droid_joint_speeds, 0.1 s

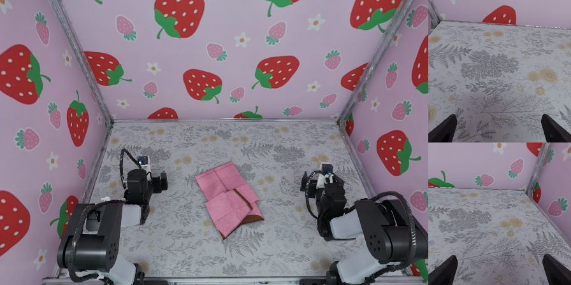R joints 1 92 13 64 12 -4, 367 -336 103, 95 -20 -25, -17 -98 13, 94. L joints -1 90 25 36 -3 -4, 391 303 81, 87 2 -49, 5 -100 4, 94. Camera -127 62 909, 63 0 -77, -1 -100 0

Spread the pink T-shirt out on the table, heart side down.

[0.12, -0.40, 0.03, -0.64, -0.02, 0.26, 0.42, -0.09, -0.12, 0.24, -0.56, 0.06, 0.21, 0.42]
